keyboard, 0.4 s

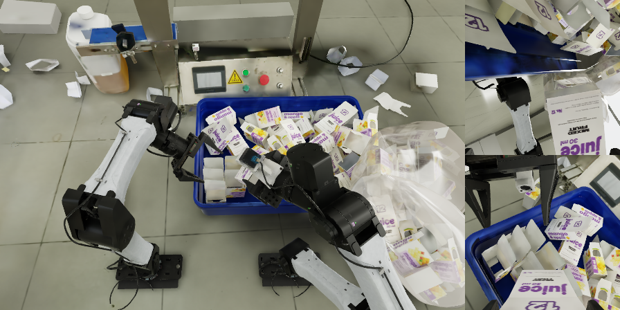R 64 536 263, -55 59 59, 54 -30 79, 64. L -51 622 319, 78 58 -21, 53 -46 71, 93. Camera 875, 2 87 49, 100 -2 0

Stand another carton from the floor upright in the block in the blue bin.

R> d8 f3 w7 k5 e7 j1 x2 L> a44 f35 w1 i5 e3 j7
